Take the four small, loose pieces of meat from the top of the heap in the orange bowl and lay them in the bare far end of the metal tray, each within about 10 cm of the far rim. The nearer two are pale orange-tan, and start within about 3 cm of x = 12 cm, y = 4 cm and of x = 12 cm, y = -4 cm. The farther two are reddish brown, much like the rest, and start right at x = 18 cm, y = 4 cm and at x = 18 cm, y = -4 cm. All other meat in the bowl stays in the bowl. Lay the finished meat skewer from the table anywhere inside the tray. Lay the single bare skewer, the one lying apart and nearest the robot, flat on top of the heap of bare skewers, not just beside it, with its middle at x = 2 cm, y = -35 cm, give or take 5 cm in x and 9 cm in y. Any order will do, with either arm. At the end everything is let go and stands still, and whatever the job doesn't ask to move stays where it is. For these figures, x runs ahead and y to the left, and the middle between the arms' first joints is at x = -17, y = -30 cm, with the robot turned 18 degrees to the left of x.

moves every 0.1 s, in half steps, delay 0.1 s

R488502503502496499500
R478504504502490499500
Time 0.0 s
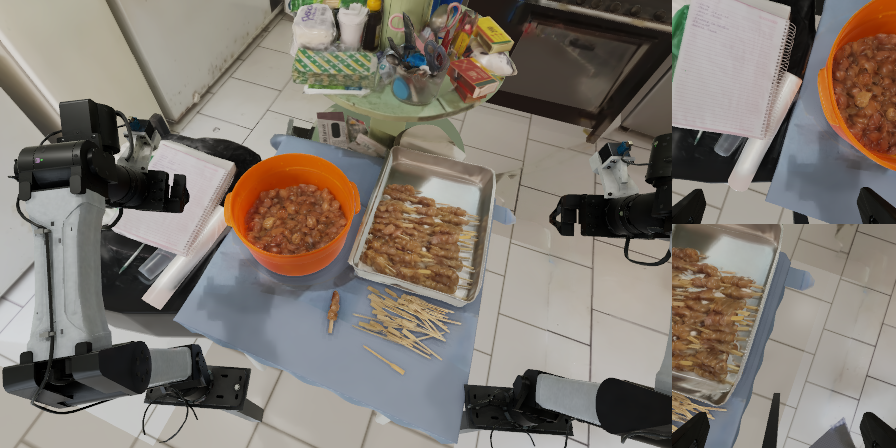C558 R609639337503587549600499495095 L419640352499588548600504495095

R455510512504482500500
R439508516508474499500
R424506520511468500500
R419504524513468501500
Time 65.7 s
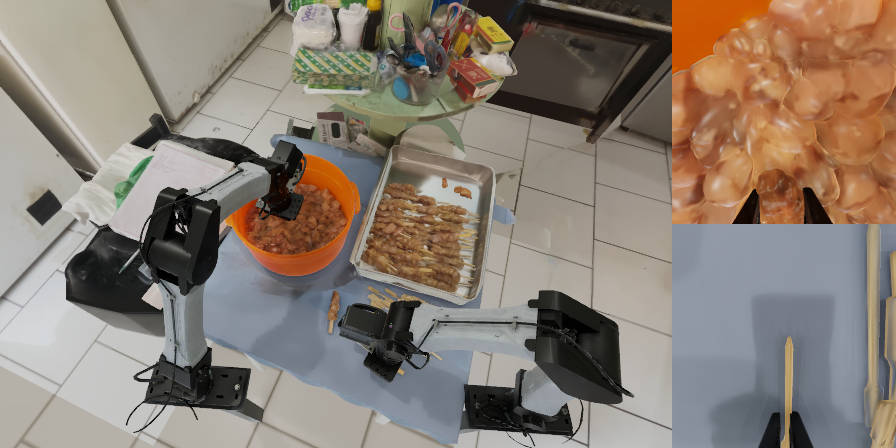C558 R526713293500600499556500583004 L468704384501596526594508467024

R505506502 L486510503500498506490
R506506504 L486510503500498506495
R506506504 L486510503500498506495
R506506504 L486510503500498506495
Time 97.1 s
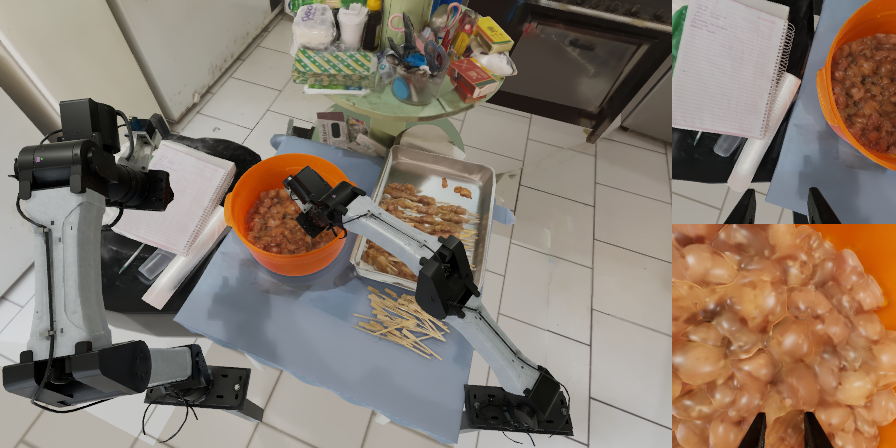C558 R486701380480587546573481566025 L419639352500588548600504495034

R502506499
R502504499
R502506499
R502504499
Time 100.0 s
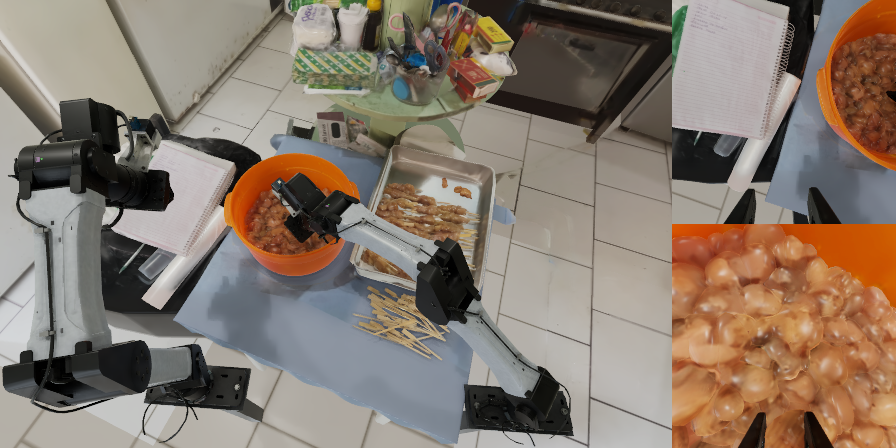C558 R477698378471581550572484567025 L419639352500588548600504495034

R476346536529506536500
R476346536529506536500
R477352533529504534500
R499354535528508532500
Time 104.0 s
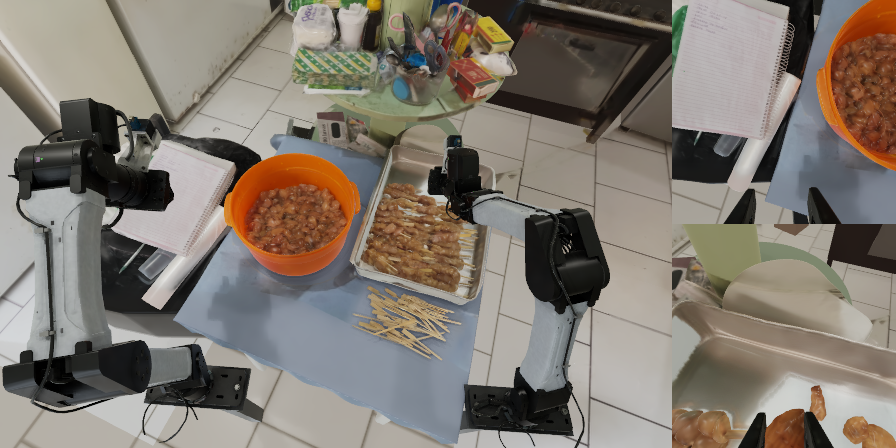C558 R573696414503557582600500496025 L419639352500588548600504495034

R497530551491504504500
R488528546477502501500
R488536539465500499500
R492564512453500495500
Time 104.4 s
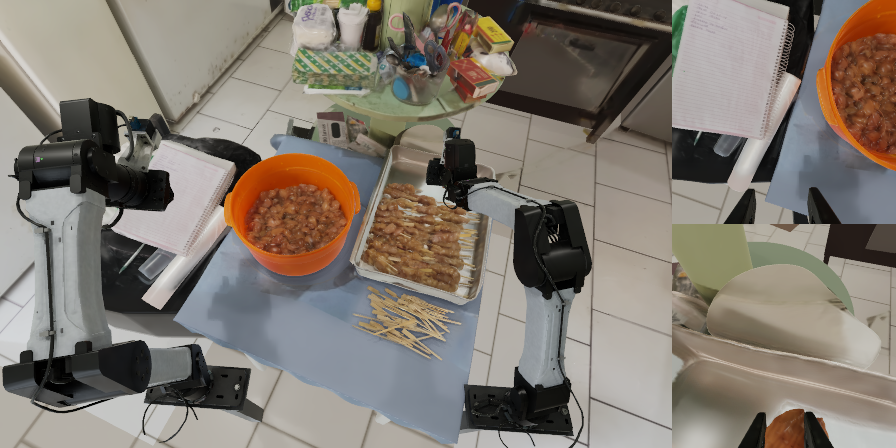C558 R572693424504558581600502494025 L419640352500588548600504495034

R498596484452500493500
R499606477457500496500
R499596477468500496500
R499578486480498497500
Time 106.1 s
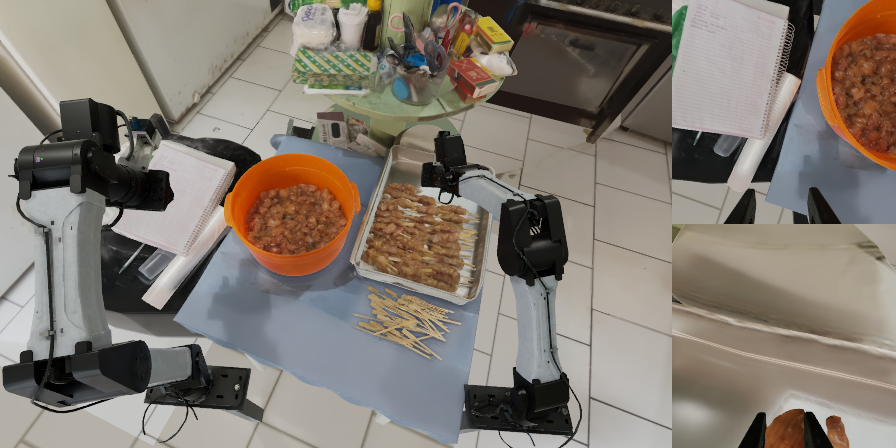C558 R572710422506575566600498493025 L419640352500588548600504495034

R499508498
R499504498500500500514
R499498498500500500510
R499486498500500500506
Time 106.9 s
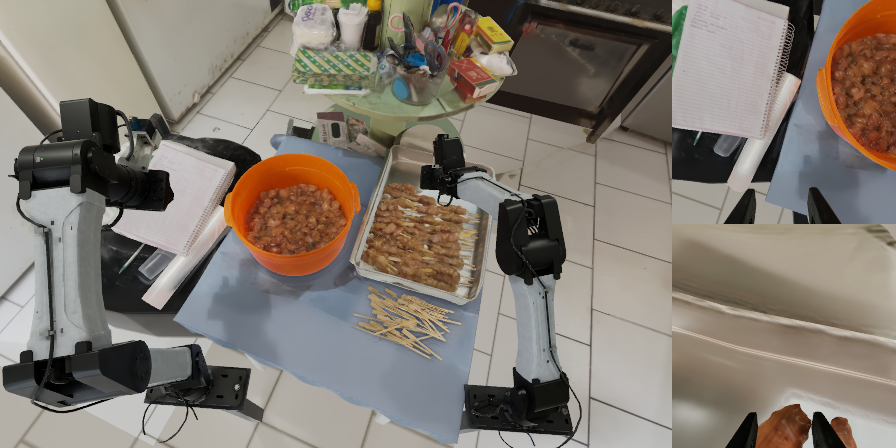C558 R572711422506575566600498493035 L419640352500588548600504495034

R503408497543500506500
R508388493557500507500
R510370498566500508500
R517356493566502508504
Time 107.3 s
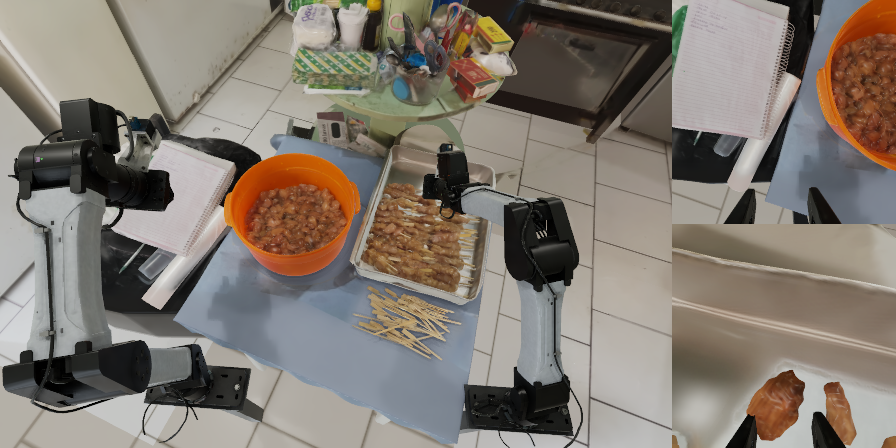C558 R574710415504567574600501494035 L419640352500588548600504495034

R522344489561502508500
R526342479552502505506
R529348471543502504500
R530364462529502503506
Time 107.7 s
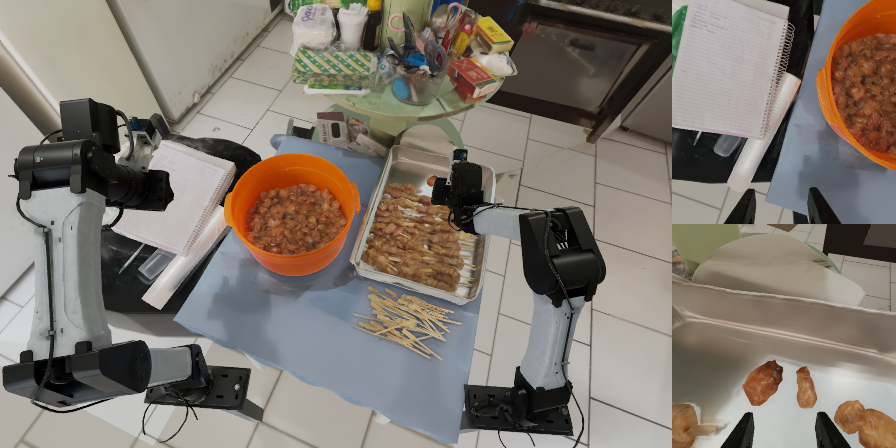C558 R578698409504552585600505493041 L419640352500588548600504495034

R531382453520502501500
R530398445508502499505
R529412439499502498500
R520434453
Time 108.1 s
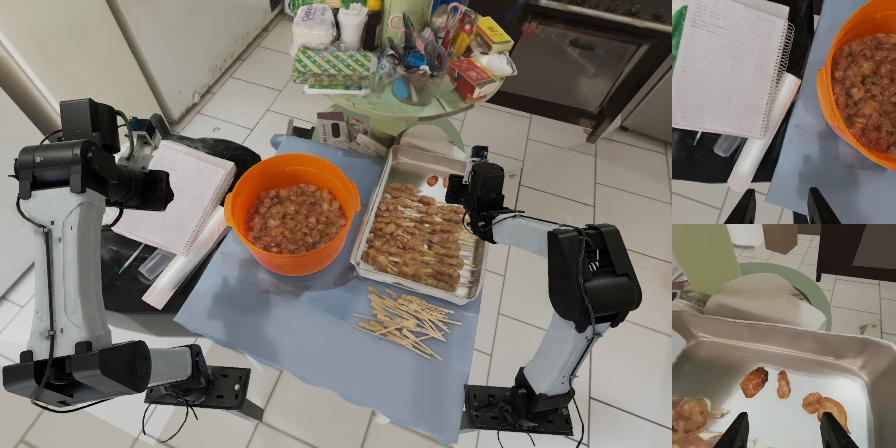C558 R583685402505548588599506491047 L419640352500588548600504495034

R520448453486500497500
R517464452477498496500
R516468455477498496500
R513456467473494498500
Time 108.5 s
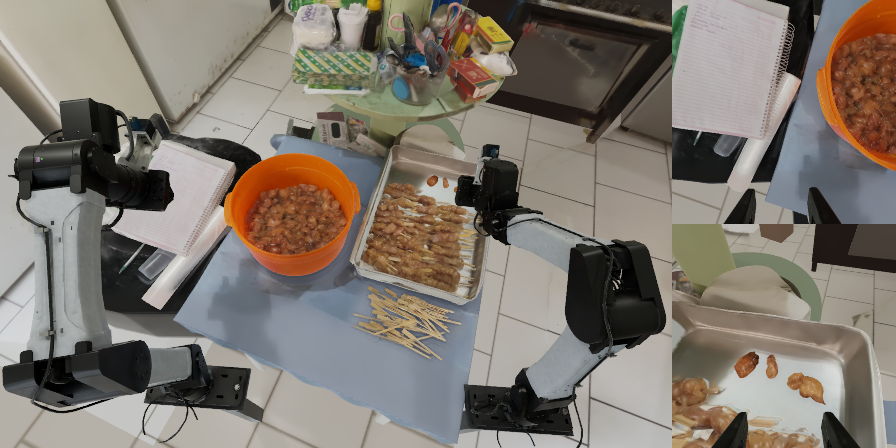C558 R586684395506557582599503490047 L419640352500588548600504495034

R506450478469492497500
R507450475465492499500
R508460467465492499500
R509482458464494497500
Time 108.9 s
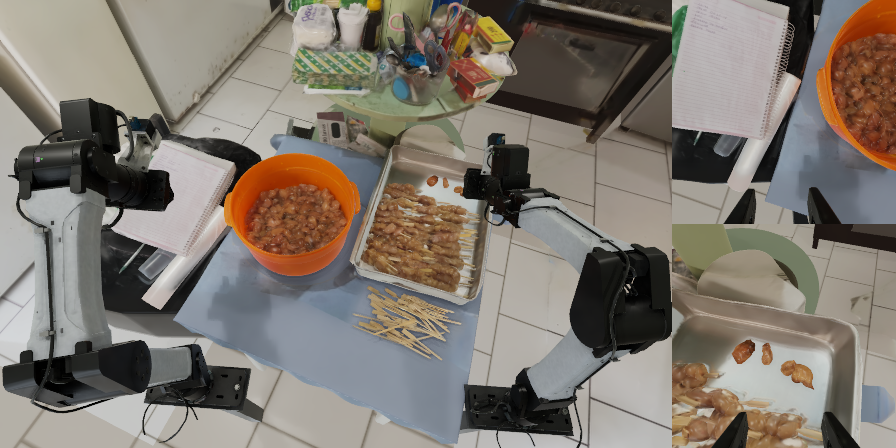C558 R588677394504567574600502492047 L419640352500588548600504495034

R508492456469494497500
R507492463467494498500
R506490467465494499500
R509486473467496498500
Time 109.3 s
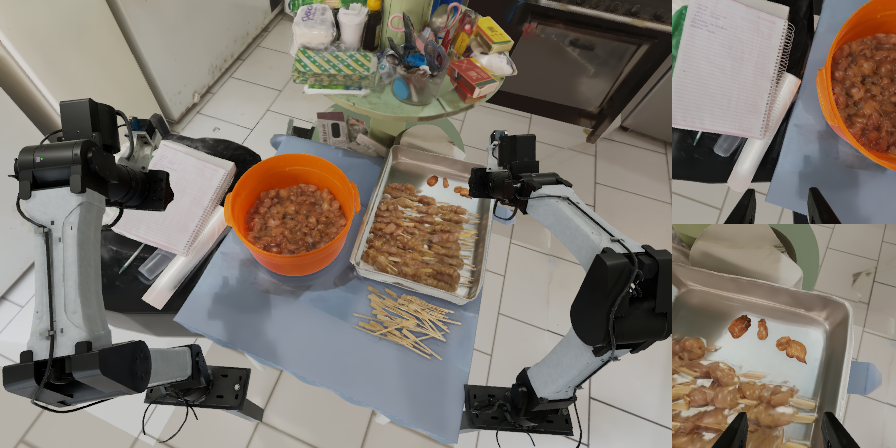C558 R589676390504577563600500494047 L419640352500588548600504495034

R507488469467496498500
R504492468465496499500
R503494471470496499500
R502494473474496500500
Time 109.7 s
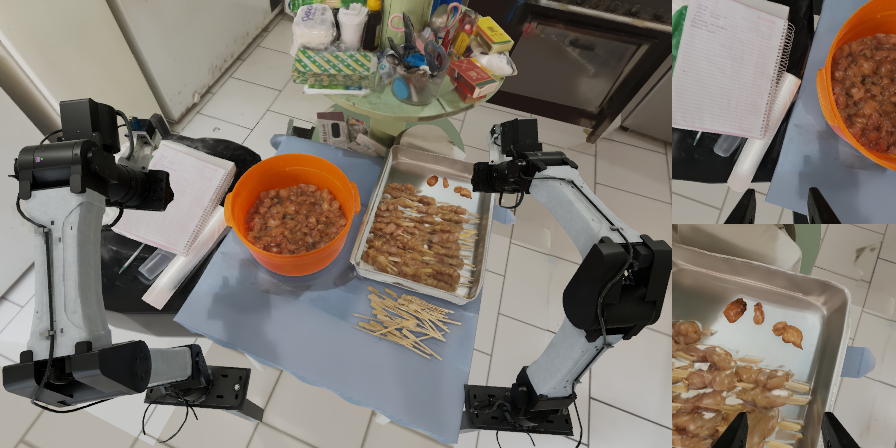C558 R590676390503585552600499495047 L419640352500588548600504495034

R501494471480496499500
R500488478487498499500
R500486483494498500500
R499482487
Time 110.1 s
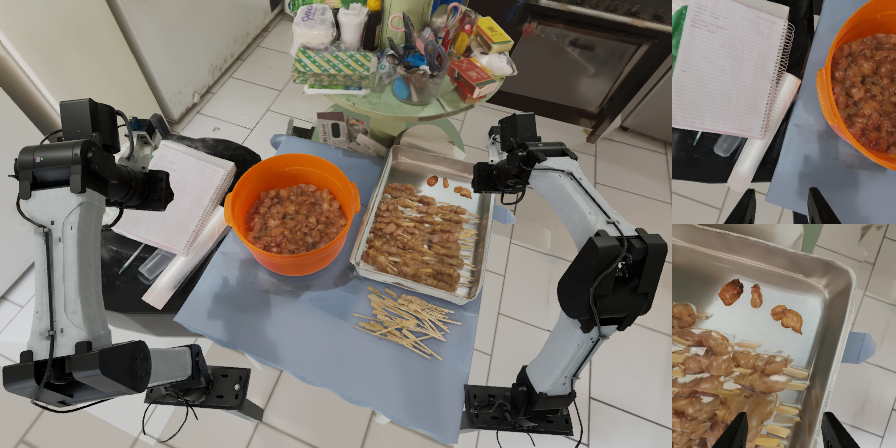C558 R590677387503589545600499496047 L419640352500588548600504495034

R500482489
R501482491
R500480494
R500480496
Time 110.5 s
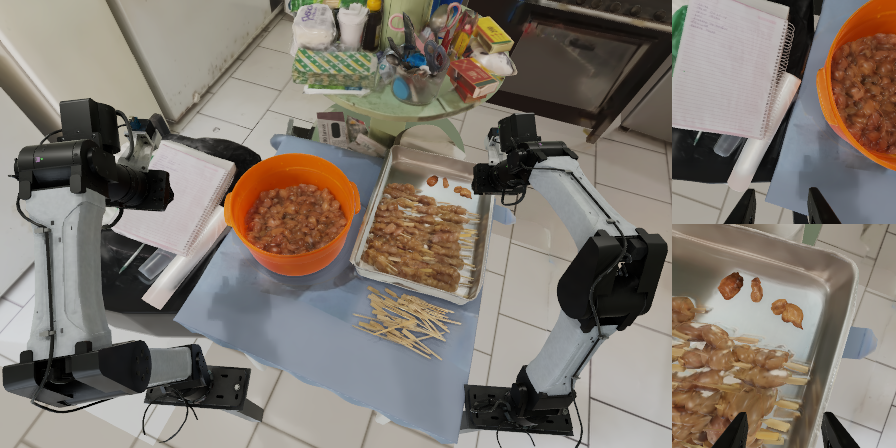C558 R590677386503590544600499497047 L419640352500588548600504495034

R499484498
R499486498
R500486500
R500486500
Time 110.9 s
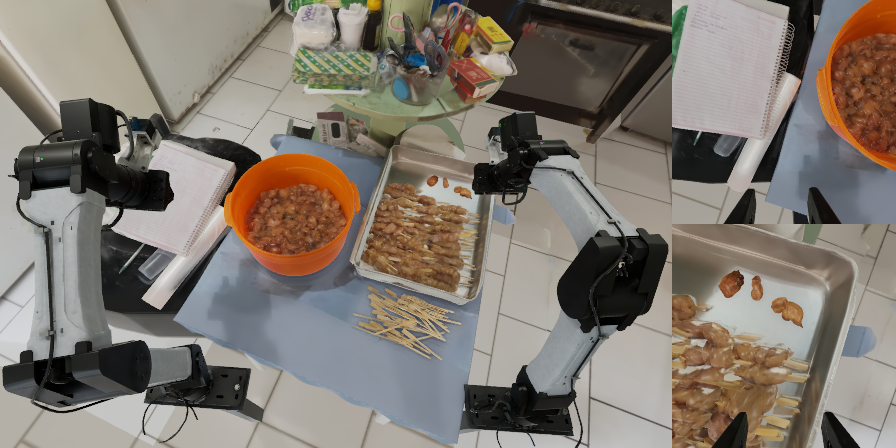C558 R590677386503590543600499497047 L419640352500588548600504495034

R501486502
R501488502
R501494502
hold
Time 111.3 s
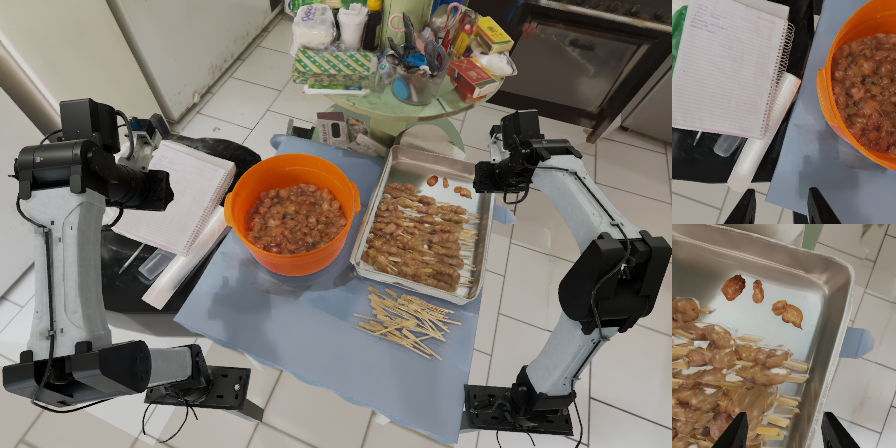C558 R590675386502589545600499497047 L419640352500588548600504495034

hold
hold
hold
hold
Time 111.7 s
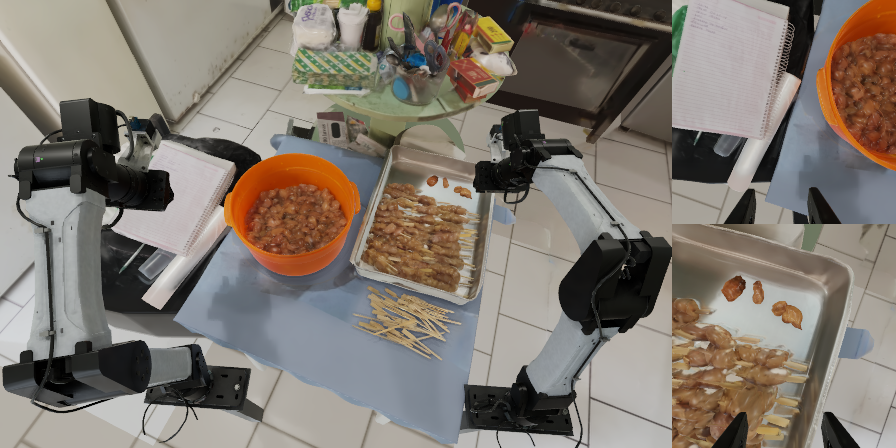C558 R590675386502589545600499497047 L419640352500588548600504495034

hold
hold
hold
hold
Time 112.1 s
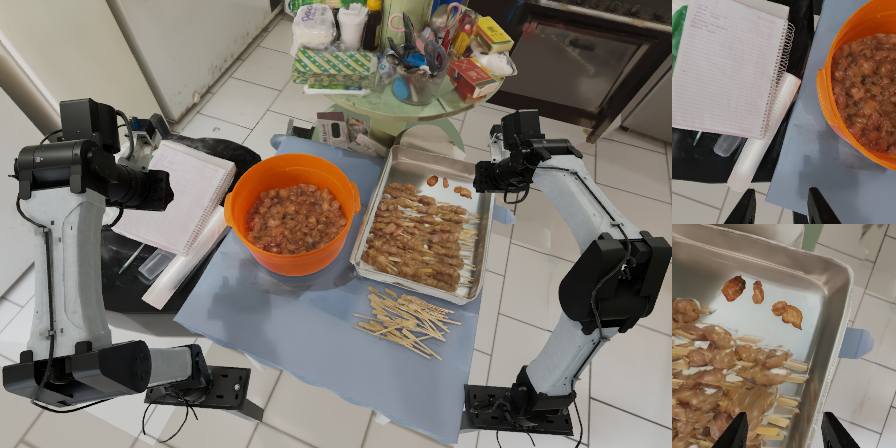C558 R590675386502589545600499497047 L419640352500588548600504495034

hold
hold
hold
hold
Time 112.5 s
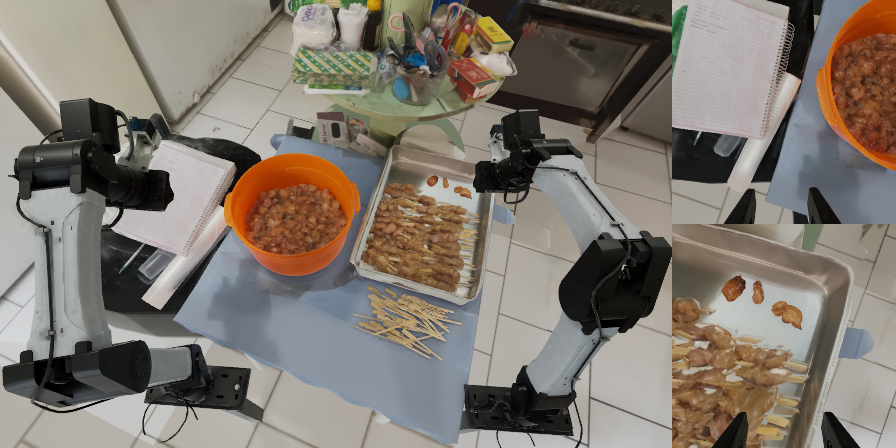C558 R590675386502589545600499497047 L419640352500588548600504495034

done
